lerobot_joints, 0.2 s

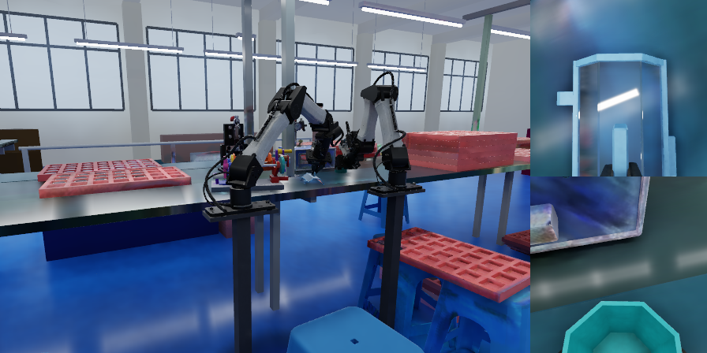R joints -11 113 38 45 2 0, 446 -405 27, 84 -20 -50, -23 -97 1, 56. L joints -64 138 115 -49 -25 -38, 296 -141 47, 50 -7 -86, -35 -93 -13, 8. Camera -882 649 288, 89 -42 -18, -43 -90 0
{"right_j1.pos": -11.3, "right_j2.pos": 113.4, "right_j3.pos": 38.4, "right_j4.pos": 45.0, "right_j5.pos": 1.6, "right_j6.pos": 0.4, "right_grip.pos": 60, "left_j1.pos": -64.4, "left_j2.pos": 137.8, "left_j3.pos": 114.9, "left_j4.pos": -49.2, "left_j5.pos": -24.8, "left_j6.pos": -37.5, "left_grip.pos": 8}

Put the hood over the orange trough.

{"right_j1.pos": -11.3, "right_j2.pos": 113.4, "right_j3.pos": 38.4, "right_j4.pos": 45.0, "right_j5.pos": 1.6, "right_j6.pos": 0.4, "right_grip.pos": 53, "left_j1.pos": -64.9, "left_j2.pos": 137.5, "left_j3.pos": 113.8, "left_j4.pos": -46.9, "left_j5.pos": -24.4, "left_j6.pos": -36.8, "left_grip.pos": 0}
